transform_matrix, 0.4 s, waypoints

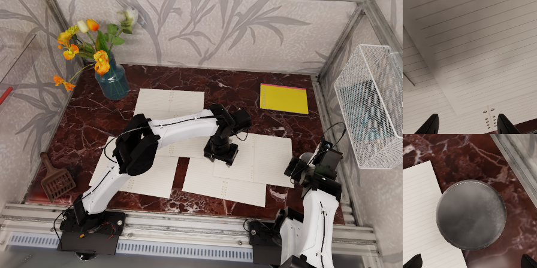R 193 -393 92, 54 -26 -80, -43 -90 0, 95. L 229 -107 54, -10 -13 -99, -35 -92 15, 58. Camera -162 -43 860, 53 2 -85, 6 -100 2
right matrix: 0.721 -0.434 0.540 0.193 -0.347 -0.901 -0.261 -0.393 0.600 0.000 -0.800 0.092; gripper: 0.095
left matrix: 0.930 -0.354 -0.095 0.229 -0.364 -0.923 -0.126 -0.107 -0.043 0.152 -0.987 0.054; gripper: 0.058

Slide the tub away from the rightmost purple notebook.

right matrix: 0.701 -0.439 0.562 0.233 -0.340 -0.899 -0.278 -0.412 0.627 0.004 -0.779 0.050
left matrix: 0.930 -0.354 -0.096 0.228 -0.364 -0.923 -0.126 -0.107 -0.044 0.152 -0.987 0.054; gripper: 0.059
